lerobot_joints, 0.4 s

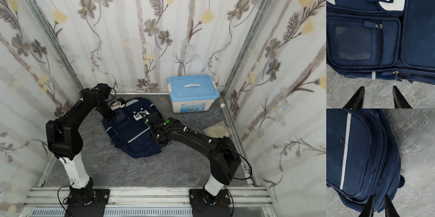R joints 48 94 75 -52 6 79, 259 -39 133, 29 18 -94, -49 -82 -30, 17. L joints -7 110 99 -70 5 40, 396 240 144, 14 -10 -98, -74 -68 -4, 44. Camera -134 -64 880, 63 -1 -77, 0 -100 1
{"right_j1.pos": 48.1, "right_j2.pos": 94.4, "right_j3.pos": 75.2, "right_j4.pos": -51.8, "right_j5.pos": 6.1, "right_j6.pos": 79.3, "right_grip.pos": 18, "left_j1.pos": -7.4, "left_j2.pos": 110.1, "left_j3.pos": 99.2, "left_j4.pos": -69.9, "left_j5.pos": 5.1, "left_j6.pos": 39.5, "left_grip.pos": 46}

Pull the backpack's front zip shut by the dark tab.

{"right_j1.pos": 50.5, "right_j2.pos": 97.6, "right_j3.pos": 79.4, "right_j4.pos": -56.2, "right_j5.pos": 1.3, "right_j6.pos": 87.2, "right_grip.pos": 0, "left_j1.pos": -8.0, "left_j2.pos": 112.0, "left_j3.pos": 102.3, "left_j4.pos": -74.4, "left_j5.pos": 5.1, "left_j6.pos": 49.4, "left_grip.pos": 45}
